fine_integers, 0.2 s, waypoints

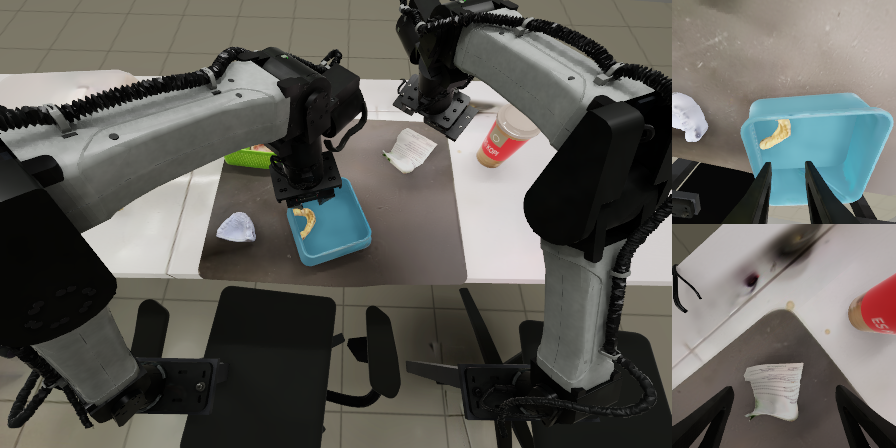R 491 -185 90, 29 -27 -92, -64 -76 2, 93. L 303 57 87, 0 -1 -100, 28 -96 1, 30. Camera 59 8 546, 40 0 -92, 2 -100 1
49122,-18533,8955,27569,-9990,5526,9338,30304,5694,8714,31026,4503,-3,3011

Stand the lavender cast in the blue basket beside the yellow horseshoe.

49120,-18535,8933,27563,-9984,5510,9400,29949,8680,11049,30572,-255,1831,5263
